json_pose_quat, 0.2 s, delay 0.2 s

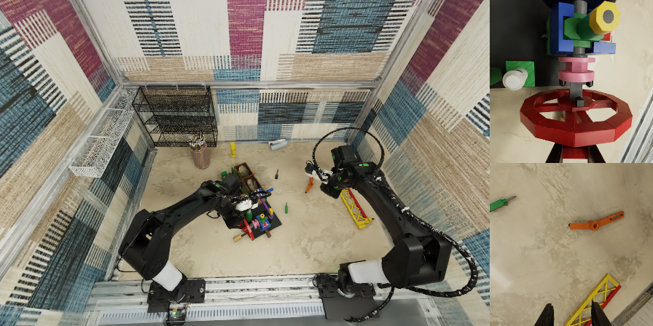R 321 -272 185, 38 3 -92, 77 -57 30, 32. L 210 74 101, -13 -40 -91, -86 -41 30, 20. Camera -111 61 889, 62 -2 -78, -3 -100 0
{"right": {"position": [0.321, -0.272, 0.185], "rotation": [0.076, 0.867, 0.459, 0.180], "gripper": 0.032}, "left": {"position": [0.210, 0.074, 0.101], "rotation": [0.209, 0.839, -0.500, 0.046], "gripper": 0.020}}

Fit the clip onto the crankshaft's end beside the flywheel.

{"left": {"position": [0.201, 0.079, 0.092], "rotation": [0.202, 0.843, -0.497, 0.023], "gripper": 0.000}}
